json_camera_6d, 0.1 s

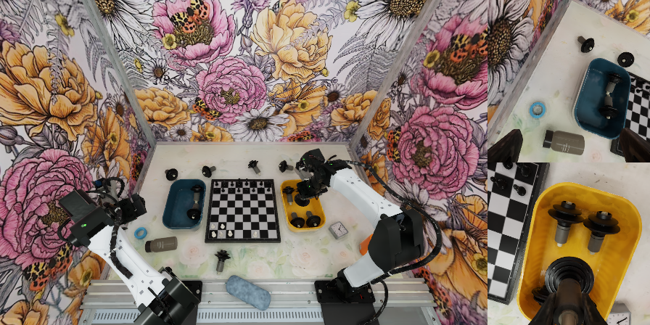R 249 130 866, -10 43 90, 94 -26 22, 26. L -379 147 697, -10 -7 99, 91 -41 6, 92. Camera 887, 1 -64 -77
{"right": {"position": [0.249, 0.130, 0.866], "rotation": [-0.327, -0.864, 0.383, 0.940, -0.256, 0.224], "gripper": 0.026}, "left": {"position": [-0.379, 0.147, 0.697], "rotation": [-0.400, -0.911, -0.101, 0.911, -0.407, 0.063], "gripper": 0.092}}

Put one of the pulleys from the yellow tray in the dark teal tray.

{"right": {"position": [0.226, 0.121, 0.854], "rotation": [-0.381, -0.848, 0.370, 0.918, -0.300, 0.259], "gripper": 0.000}, "left": {"position": [-0.379, 0.147, 0.697], "rotation": [-0.400, -0.911, -0.101, 0.911, -0.407, 0.063], "gripper": 0.092}}
